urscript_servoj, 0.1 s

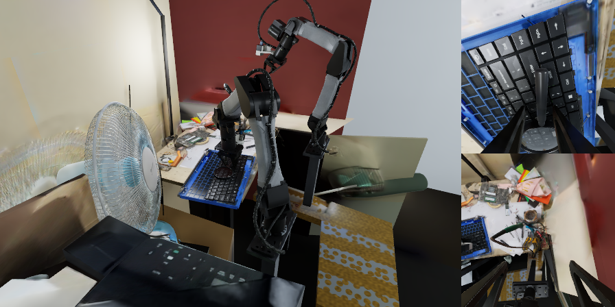R joints -14 78 99 -83 -6 -12, 283 -361 308, 47 -2 -88, -1 -100 1, 93. L joints -40 114 76 -46 7 52, 282 47 21, 1 -16 -99, -100 5 -2, 42. Camera -159 897 606, 40 -77 -49, -89 -46 0
servoj([-0.2421, 1.3652, 1.7278, -1.4481, -0.1001, -0.2037]) # right
rq_move(0) # right
servoj([-0.6958, 1.9864, 1.3293, -0.8011, 0.1152, 0.9159]) # left
rq_move(139) # left

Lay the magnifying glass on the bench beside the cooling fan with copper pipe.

servoj([-0.6952, 1.9771, 1.3223, -0.8122, 0.1136, 0.9167]) # left
rq_move(182) # left
